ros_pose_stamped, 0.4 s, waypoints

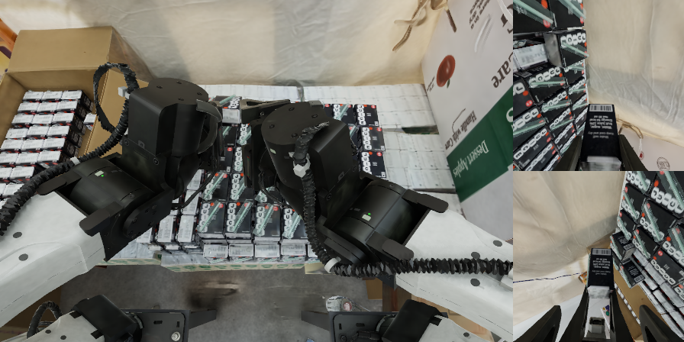R 295 19 280, 79 46 -42, -46 0 -89, 73. L 333 78 259, 84 -17 -51, 51 -2 86, 33. Camera 53 1 631, 43 1 -90, 1 -100 -1
right_pose: {position: {x: 0.2952, y: 0.0193, z: 0.2797}, orientation: {x: -0.675, y: 0.502, z: -0.214, w: 0.497}}
right_gripper: {position: 0.0735}
left_pose: {position: {x: 0.3330, y: 0.0778, z: 0.2591}, orientation: {x: 0.649, y: 0.578, z: 0.298, w: 0.396}}
left_gripper: {position: 0.0332}

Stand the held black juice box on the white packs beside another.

right_pose: {position: {x: 0.2990, y: 0.0184, z: 0.2864}, orientation: {x: -0.664, y: 0.503, z: -0.223, w: 0.507}}
right_gripper: {position: 0.0737}
left_pose: {position: {x: 0.3374, y: 0.0761, z: 0.2677}, orientation: {x: 0.641, y: 0.575, z: 0.302, w: 0.409}}
left_gripper: {position: 0.0277}
